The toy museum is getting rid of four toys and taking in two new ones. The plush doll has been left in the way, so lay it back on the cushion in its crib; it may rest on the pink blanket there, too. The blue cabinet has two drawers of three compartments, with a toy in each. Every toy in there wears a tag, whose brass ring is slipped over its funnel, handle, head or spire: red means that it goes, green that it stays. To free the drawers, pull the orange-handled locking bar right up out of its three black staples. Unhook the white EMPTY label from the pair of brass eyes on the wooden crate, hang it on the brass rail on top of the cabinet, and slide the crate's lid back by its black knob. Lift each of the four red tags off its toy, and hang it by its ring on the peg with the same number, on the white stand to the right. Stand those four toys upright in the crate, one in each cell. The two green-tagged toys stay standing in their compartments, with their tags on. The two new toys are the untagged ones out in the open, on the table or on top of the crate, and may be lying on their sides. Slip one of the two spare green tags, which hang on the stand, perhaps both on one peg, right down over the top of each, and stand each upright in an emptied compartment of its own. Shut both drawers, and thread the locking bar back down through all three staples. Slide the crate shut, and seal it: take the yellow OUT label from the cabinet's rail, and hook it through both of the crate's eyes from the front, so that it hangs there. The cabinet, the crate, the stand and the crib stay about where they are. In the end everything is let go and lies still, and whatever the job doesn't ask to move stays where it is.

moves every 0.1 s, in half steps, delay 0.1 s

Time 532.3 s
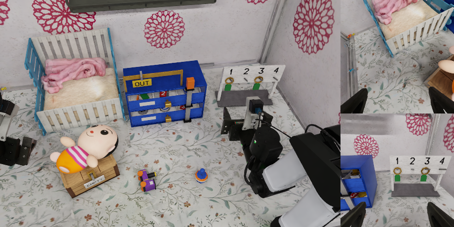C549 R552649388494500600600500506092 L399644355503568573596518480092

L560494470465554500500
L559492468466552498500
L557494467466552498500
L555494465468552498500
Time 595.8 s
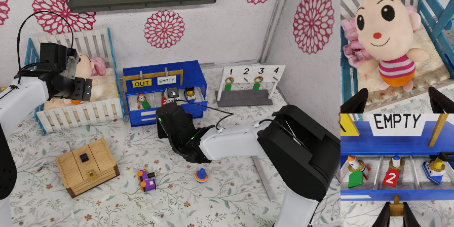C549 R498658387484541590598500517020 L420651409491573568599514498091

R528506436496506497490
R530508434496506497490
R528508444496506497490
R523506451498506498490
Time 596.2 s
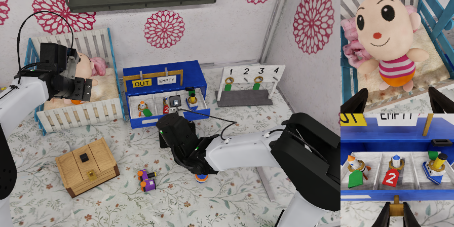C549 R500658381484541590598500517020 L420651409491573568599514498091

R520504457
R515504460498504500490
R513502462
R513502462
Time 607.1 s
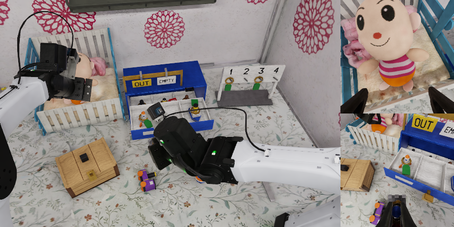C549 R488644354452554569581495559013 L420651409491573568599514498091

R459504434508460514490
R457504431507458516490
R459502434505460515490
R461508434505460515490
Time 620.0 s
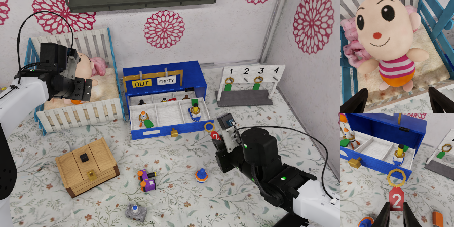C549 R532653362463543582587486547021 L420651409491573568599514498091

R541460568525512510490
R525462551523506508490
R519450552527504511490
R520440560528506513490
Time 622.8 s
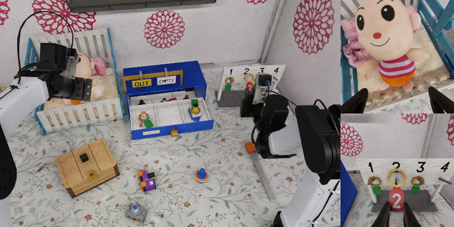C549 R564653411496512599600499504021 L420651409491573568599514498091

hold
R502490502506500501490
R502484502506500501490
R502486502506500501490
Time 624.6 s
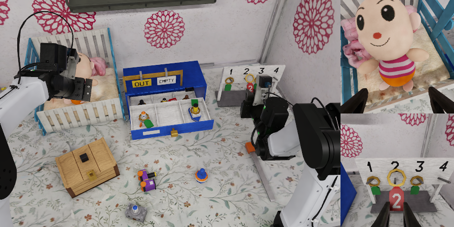C549 R565652410496509600600499504021 L420651409491573568599514498091

R494528501500496500490
R495520507502498498490
R494508509
R496504509
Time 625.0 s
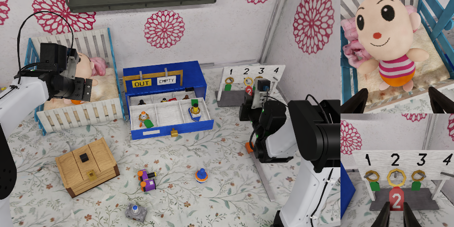C549 R565657411496510599600499504021 L420651409491573568599514498091

R496502513
R496506513
R494508511
R495504505
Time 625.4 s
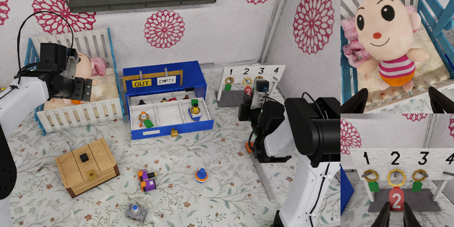C549 R565658412496509600600499504021 L420651409491573568599514498091

R495498503
R495496503
R495498503
R495498503
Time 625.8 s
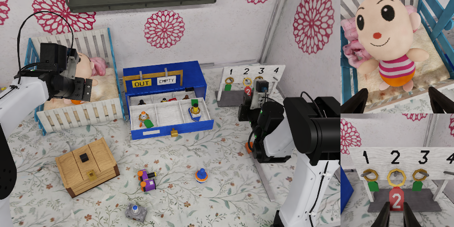C549 R565658413496508600600499504021 L420651409491573568599514498091

R495500503
hold
hold
hold
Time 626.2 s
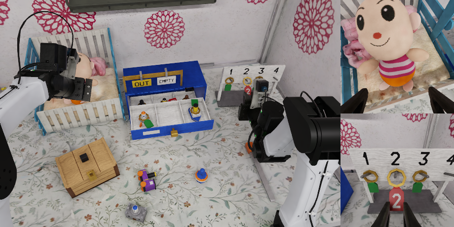C549 R565658413496508600600499504021 L420651409491573568599514498091

hold
hold
R500500500500498500514 L526496482498508498460
R500500500500498500514 L551490466496516497460
R500500500500498500510 L572484452494524497462
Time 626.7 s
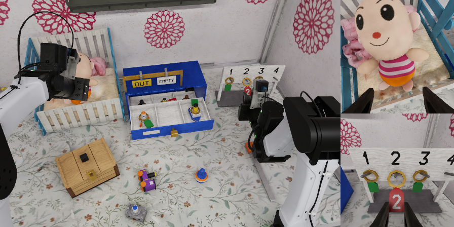C549 R564658413496508600600499505028 L421652408492573568599513497063

L567474455496522497483
R501500482 L565466453499522496491
R503498462 L564470446497520495500
R504496444 L570476437492520497500
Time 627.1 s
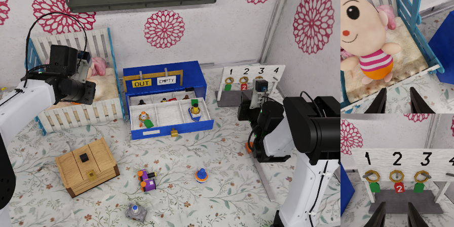C549 R564659412494508599600499506033 L433649402501574567598512486036

R505490450 L556480449494516497500
R505476472506502501500 L560484446494516497500
R504476487506502501500 L561488442492514497500
R504484489 L566490435491516496500
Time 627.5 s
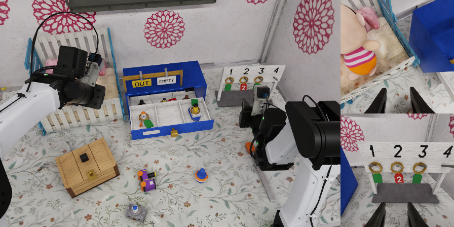C549 R564659407494509599600499506033 L443647395507576565597511477036

R504486489 L552488448493512495500
R504488489 L552490446494510497500
R504490489 L553494440494510499500
R503492492 L556498435493510503500
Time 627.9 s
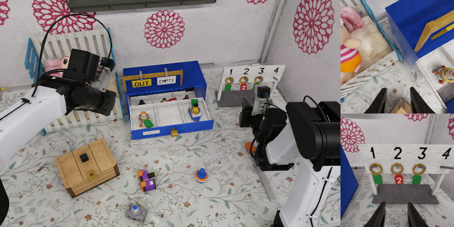C549 R564658406494508599600499506033 L452645389512577563595509470036

R503498496 L563498432494512501500
R502504498 L562498436494510501500
R502504498 L558502435494510501500
L537502452496506501500
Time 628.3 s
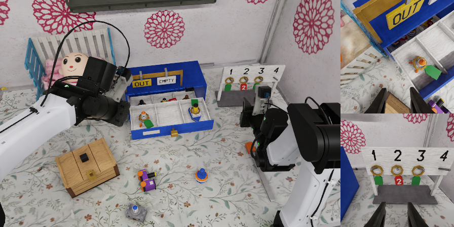C549 R564657406494508600600499506033 L464646379518579559592509461036

L537504450496506501500
L544502449496508501500
L553504442494510501500
L543500453496508501500
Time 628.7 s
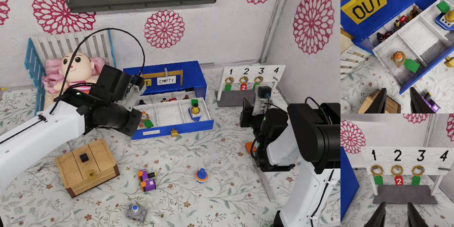C549 R564657405494508600600499506033 L475647371522580556588508454036

L543502453496508499500
L547504453498508498500
L556506449498510498500
L546500459501508496500
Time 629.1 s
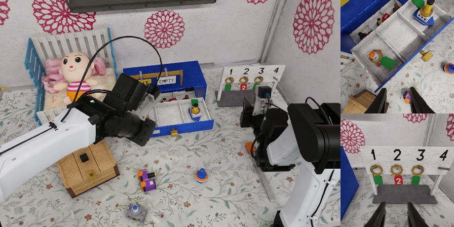C549 R564657405494508600600499506033 L483649365526581552585507448036

L545508463499510496500
L545518463497510495500
L552528456495512495500
L550528460495512495500
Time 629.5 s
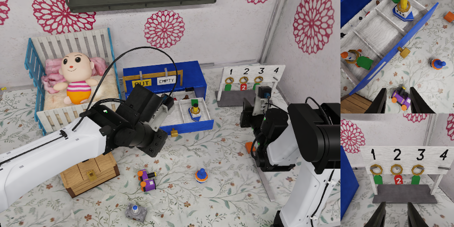C549 R564657405495508600600499506033 L492651358530582549581505441036

L554532457493514495500
L556536457493514495500
L561542454493516495500
L554544459492514497500
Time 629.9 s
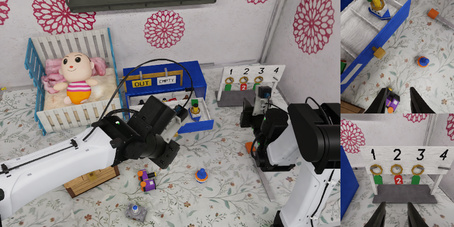C549 R564657405495508600600499506033 L500653352536581546576503435036

L548536460494512497500
L538526468496510497500
L534522471496508497500
L527522476496506497500
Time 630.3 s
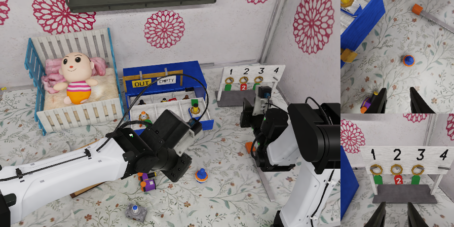C549 R564657405495508600600499506033 L507657345540581542571501430036

L522524478496506499500
L518524481496506499500
L515522482496504499500
L515522484
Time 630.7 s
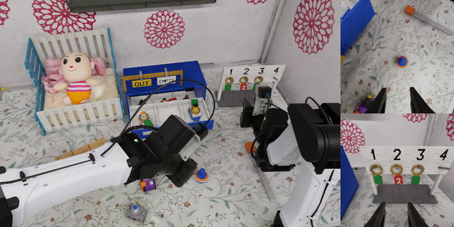C549 R564657405495508600600499506033 L511657342543581541568501427036

L515522482496504501500
L515522484496504501500
L508522489
L505518493
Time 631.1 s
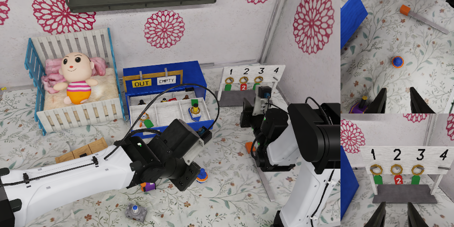C549 R564657405495508600600499506033 L513658340544581540567500426036

L503518496
L501518496
L501518496
L501518496
L501518496
L501512496
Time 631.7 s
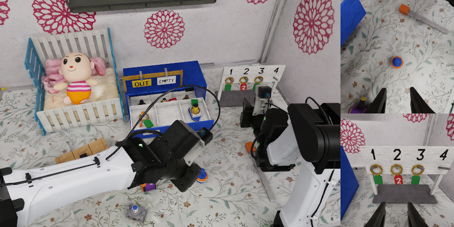C549 R564657405495508600600499506033 L513659340543581539567500426036

L501504496
hold
hold
hold
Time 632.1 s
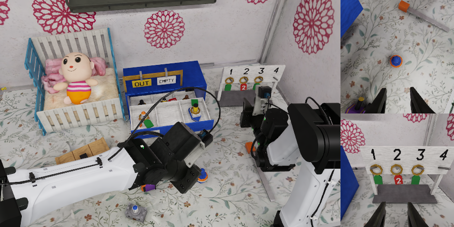C549 R564657405495508600600499506033 L513660339543582538567499426036

hold
L497498504
L492498509502502500500
L497504518505518497500
L502510523507534493500
L502516533510546492500
L506518534510552492500
L516512537512552490500
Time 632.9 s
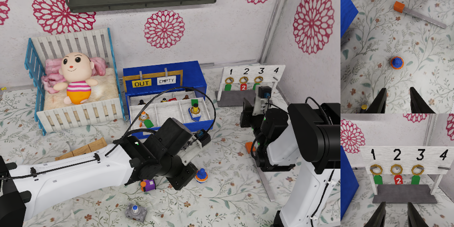C549 R564657405495508600600499506033 L513662343550580533557499418036

L522502538514552488500
L528500525512540488500
L534494514510526490500
L536492502508516491500
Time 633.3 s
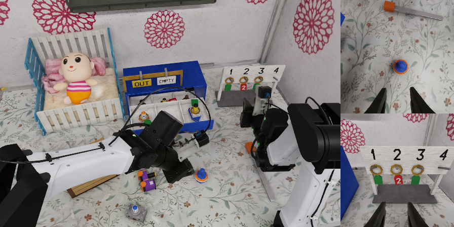C549 R564657405495508600600499506033 L514667347558578524540499408036

L530492501505510493500
L526494503503508494500
L522496504503506494500
L519500505503506496500
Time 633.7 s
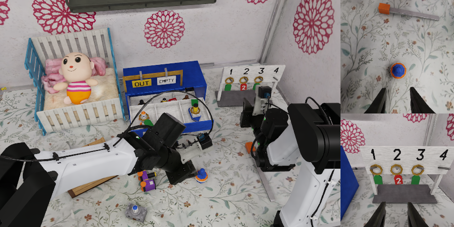C549 R564657405495508600600499506033 L516669346560577522537498407036

L519500505503504496500
L519504505
L517498505
L515492507
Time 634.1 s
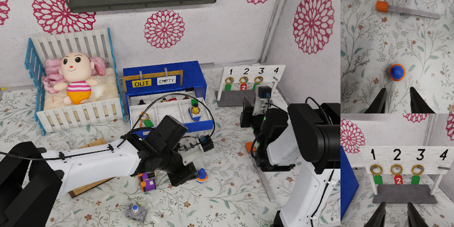C549 R564657405495508600600499506033 L517672346560577522536498407036

L511490508
L511490508
L509490508
L509490506
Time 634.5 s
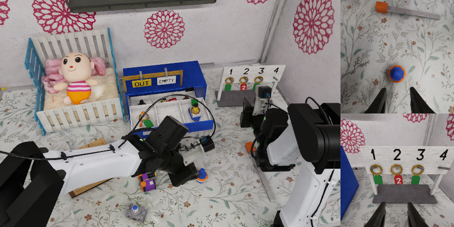C549 R564657405495508600600499506033 L518672346560577522536499407036

L509490506
L507490505
L506494503
hold
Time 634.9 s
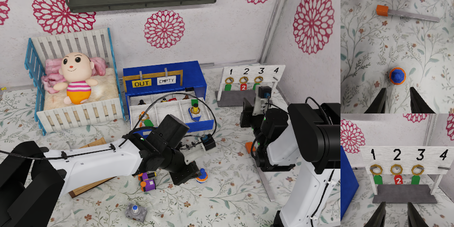C549 R564657405495508600600499506033 L519670347561576522535499407036

hold
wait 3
L505512509500506500500
L509520516500512500500
L512524514500512500500
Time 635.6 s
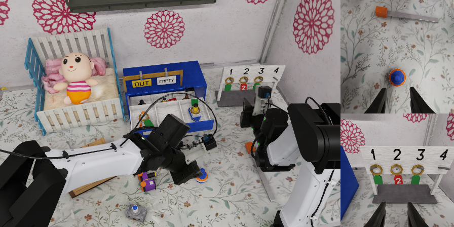C549 R564657405495508600600499506033 L520672347562576520532499405036

L511520506500510500500
L510512502500506500500
L512506500
L514504499502504498500
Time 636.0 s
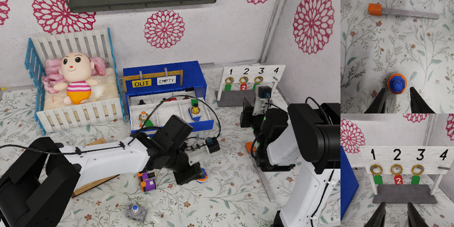C549 R564657405495508600600499506033 L522675348562576517528499404036

L511504496
L508508499
L510512502498500500500
L509512504
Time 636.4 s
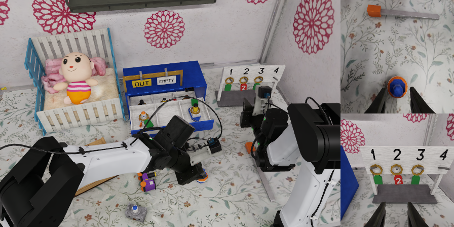C549 R564657405495508600600499506033 L523676348563576517528499404036

L506510503
L502504500
hold
hold
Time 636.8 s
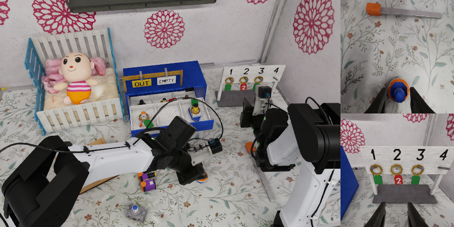C549 R564657405495508600600499506033 L524677349563576517527499404036

L502500498500498500464
L502500498500498500464
L500500498500498500484
L500500500500498500487
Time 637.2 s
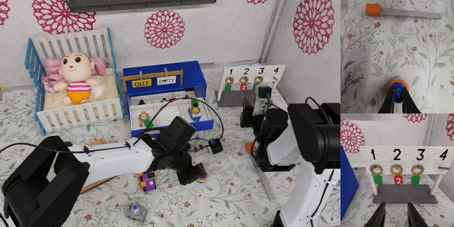C549 R564657405495508600600499506033 L524677349563576517527499404013

L498500502500498500487
L498500502500498500487
L493486503
L489472506502496498490
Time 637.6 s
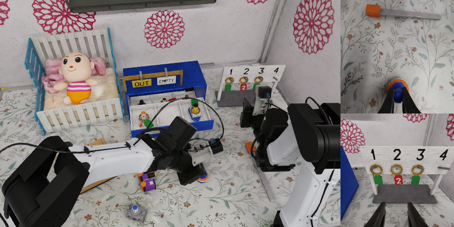C549 R564657405495508600600499506033 L524677349563576517527499404013

L482450507502496500490
L477430506500494502490
L471390517502484500490
L464358530505474497490
L457344539503470496490
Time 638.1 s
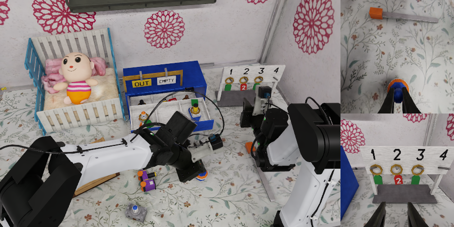C549 R564657405495508600600499506033 L523667350562576519532498405013

L450350540500470498490
L440386550492474501490
L433420555485478505490
L429448558484480507490
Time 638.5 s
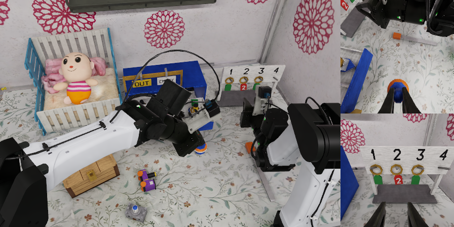C549 R564657405495508600600499506033 L518645360562572529544499410013

L433468557486484510490
L437490548484488511490
L439502548486484512490
L438504554488480510490
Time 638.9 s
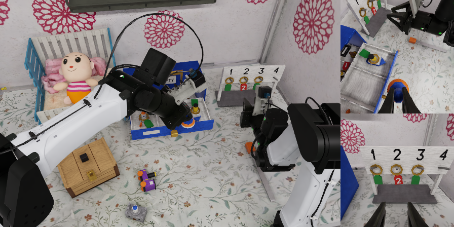C549 R564657405495508600600499506033 L511638371559574534552497415013

L437502560490476510490
L449506546492480509490
L455506547494480509490
L462510544497482508490
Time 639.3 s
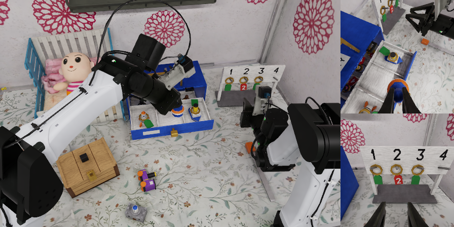C549 R564657405495508600600499506033 L504636381554576538561497421013

L467506549499484506490
L466508545499484506490
L470508531497488506490
L475516516497492506490
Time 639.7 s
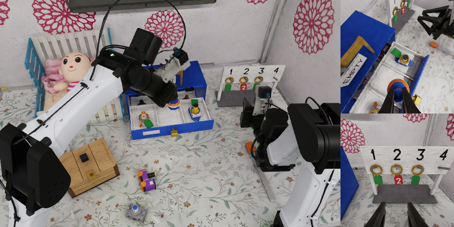C549 R564657405495508600600499506033 L501636388551575542566498425013

L481524505497494506490
L482528501497496504490
L484528501
L487512506
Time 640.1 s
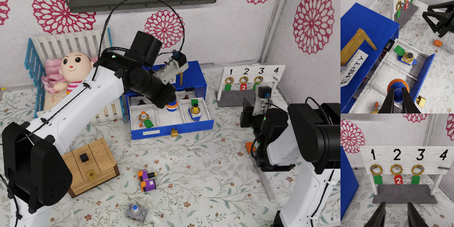C549 R564657405495508600600499506033 L501641388549577540566497425013

L488496510506496499490
L490494512508496499490
L488496508506496499490
L487492506506496499490
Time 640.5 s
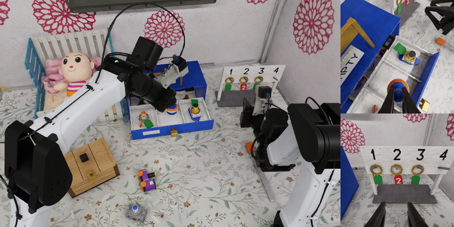C549 R564657405495508600600499506033 L501644389549577540566497425013

L487484504506496499490
L485478503
L485474503506498499490
L486474501
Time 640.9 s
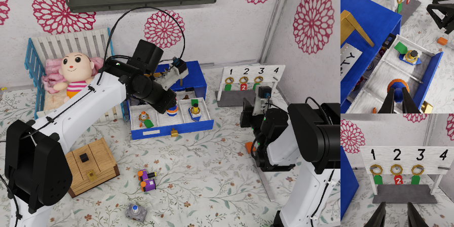C549 R564657405495508600600499506033 L501646389549577541567497425013

L486476501
L490480500
L494488501
hold
